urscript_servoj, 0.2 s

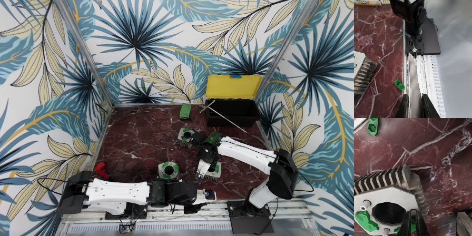R joints 48 93 71 -67 2 -102, 192 -93 111, 0 -1 -100, 49 87 0, 7. L joints -87 69 43 -12 3 3, 11 -56 166, -3 -78 -63, -100 3 1, 17. Camera -102 69 880, 62 -2 -78, -2 -100 1
servoj([0.8453, 1.6198, 1.2382, -1.1764, 0.0294, -1.7820]) # right
rq_move(235) # right
servoj([-1.5102, 1.2101, 0.7437, -0.2077, 0.0554, 0.0519]) # left
rq_move(208) # left

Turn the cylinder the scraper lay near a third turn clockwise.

servoj([0.8174, 1.6364, 1.2606, -1.1760, 0.0232, -1.6007]) # right
rq_move(255) # right
rq_move(255) # left
